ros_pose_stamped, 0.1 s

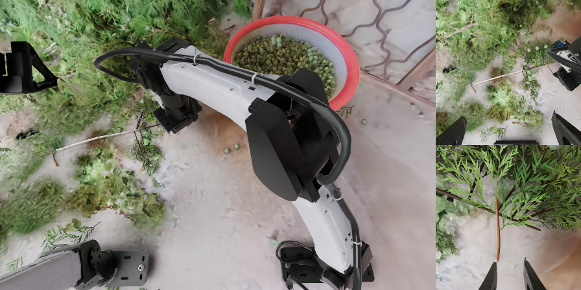R 338 88 54, 7 5 -100, 63 -78 1, 27. L 275 292 312, 45 -1 -89, 1 -100 2, 92. Camera 54 -4 564, 41 -1 -91, -1 -100 1
right_pose: {position: {x: 0.3377, y: 0.0875, z: 0.0544}, orientation: {x: -0.941, y: -0.335, z: -0.041, w: 0.011}}
right_gripper: {position: 0.0272}
left_pose: {position: {x: 0.2747, y: 0.2915, z: 0.3115}, orientation: {x: 0.972, y: 0.009, z: 0.233, w: 0.008}}
left_gripper: {position: 0.0918}

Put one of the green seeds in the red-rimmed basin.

right_pose: {position: {x: 0.3253, y: 0.0566, z: 0.1013}, orientation: {x: -0.910, y: -0.407, z: -0.071, w: 0.032}}
right_gripper: {position: 0.0280}
left_pose: {position: {x: 0.2748, y: 0.2915, z: 0.3117}, orientation: {x: 0.972, y: 0.009, z: 0.233, w: 0.008}}
